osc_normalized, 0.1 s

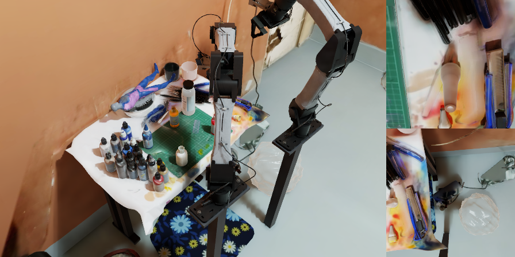R 269 -255 302, 44 0 -90, 0 -100 0, 92. L 305 -92 109, 1 -1 -100, 13 -99 1, 45. Camera -404 688 1018, 50 -45 -74, -67 -74 0

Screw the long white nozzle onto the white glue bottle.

[0.000, 0.000, 0.000, 0.000, 0.000, 0.000, -1.00, -0.005, -0.003, -0.087, 0.002, 0.003, -0.007, 0.02]
